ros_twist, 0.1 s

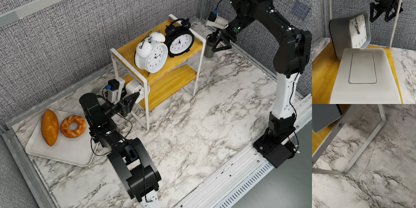R 417 -312 221, 30 57 -76, 65 -71 -27, 83. L 422 107 235, 13 -99 -5, -99 -13 10, 42. Camera -88 391 1062, 42 -33 -85, -61 -79 0

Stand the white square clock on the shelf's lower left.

right_twist: {linear: {x: 0.000, y: 0.000, z: 0.000}, angular: {x: 0.00, y: 0.00, z: 0.00}}
right_gripper: {position: 0.084}
left_twist: {linear: {x: -0.001, y: -0.044, z: -0.047}, angular: {x: 0.02, y: 0.01, z: -0.06}}
left_gripper: {position: 0.000}
